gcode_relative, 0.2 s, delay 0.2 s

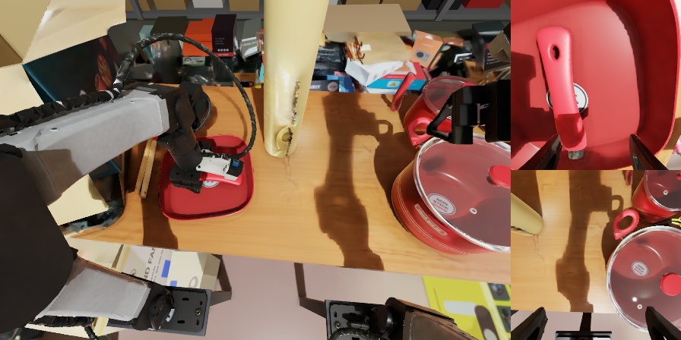R 272 -270 310, 45 0 -89, 2 -100 1, 93. L 283 180 79, -3 0 -100, -100 7 3, 65. Camera 53 8 563, 47 7 -88, 7 -100 -4

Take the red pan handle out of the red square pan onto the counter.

T2 G91 G1 X7.8 Y0.0 Z-13.6 A-0.1 B-0.9 C0.3 S63.2
